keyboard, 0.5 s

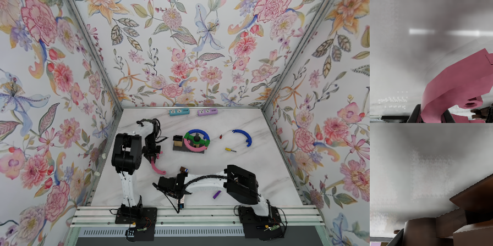R -29 874 294, -4 87 50, -100 0 -9, 54. L -186 846 399, 1 91 -41, 100 1 5, 18. Camera 892, 0 77 63, 100 0 0

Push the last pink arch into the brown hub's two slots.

R> x40 L> d24 f1 s29 e20 x18
